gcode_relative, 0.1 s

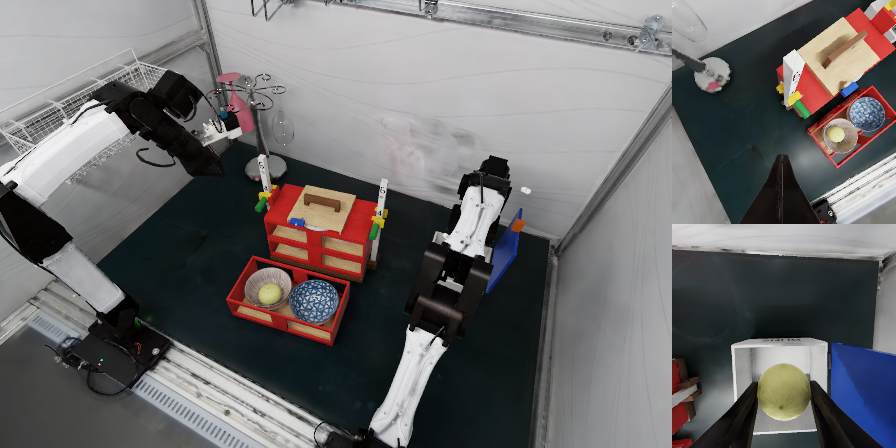R 535 -326 143, 39 -1 -92, 5 -100 3, 56. L 330 224 291, 43 -25 -87, -48 -88 1, 0. Camera -134 -299 817, 61 30 -73, 44 -90 0

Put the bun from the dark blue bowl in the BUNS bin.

T1 G91 G1 X-0.2 Y0.1 Z-2.0 A0.0 B0.0 C0.0 S51.3
